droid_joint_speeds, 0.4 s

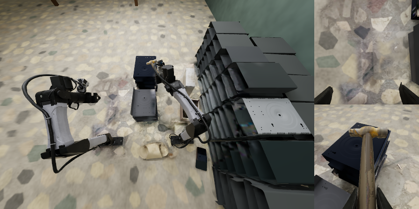R joints 24 95 92 -25 1 1, 464 -108 327, 82 35 -45, 39 -92 -1, 24. L joints 12 77 98 -85 5 12, 273 358 309, 46 1 -89, 0 -100 -1, 92. Camera -25 -86 853, 41 -1 -91, -2 -100 1

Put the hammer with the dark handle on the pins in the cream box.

[0.10, -0.42, -0.47, 0.00, 0.39, 0.20, 1.00, 0.00, 0.00, 0.00, 0.00, 0.00, 0.00, 0.00]
